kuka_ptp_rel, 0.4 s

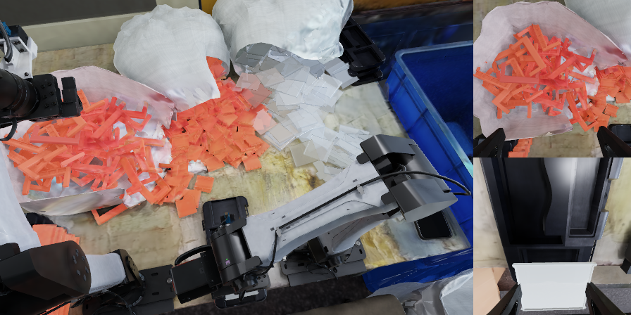R joints 98 79 47 -60 -1 98, -32 -18 63, -2 -2 -100, 0 -100 2, 66. L joints 13 77 98 -83 6 11, 281 268 310, 48 2 -88, 2 -100 -1, 95. Camera -121 1 739, 49 -9 -87, -19 -98 0

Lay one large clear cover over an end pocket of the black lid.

R: PTP_REL {A1 1.35, A2 1.57, A3 -1.08, A4 2.70, A5 -0.01, A6 1.30}
R: GRIP(55.1)
